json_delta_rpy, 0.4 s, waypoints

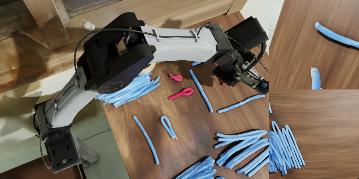R 280 -272 313, 48 -3 -88, -3 -100 1, 92. L 560 160 60, 53 -25 -81, -83 -36 -43, 4. Camera 154 4 758, 13 32 -94, 92 -38 0

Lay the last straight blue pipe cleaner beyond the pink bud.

{"right": {"rotation": {"roll": 0.0, "pitch": -0.1, "yaw": 0.0}}, "left": {"position": {"x": 50.4, "y": -20.4, "z": -12.4}, "rotation": {"roll": 6.0, "pitch": -3.6, "yaw": -17.3}, "grip": 0.00}}
